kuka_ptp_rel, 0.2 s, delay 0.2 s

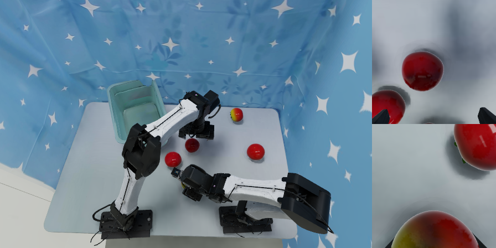R joints 64 65 21 -16 9 -1, 132 -20 30, 36 37 -86, 86 -50 14, 64. L joints -43 123 110 -77 1 -35, 301 -58 109, 0 -1 -100, -14 -99 1, 93. Camera -121 -13 915, 52 0 -85, -4 -100 -2

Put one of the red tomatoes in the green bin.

R: PTP_REL {A1 -0.26, A2 -0.05, A3 -0.06, A4 0.11, A5 -0.14, A6 -0.30}
R: GRIP(52.0)
L: PTP_REL {A1 0.15, A2 0.00, A3 -1.45, A4 1.32, A5 0.08, A6 0.13}
L: GRIP(94.1)
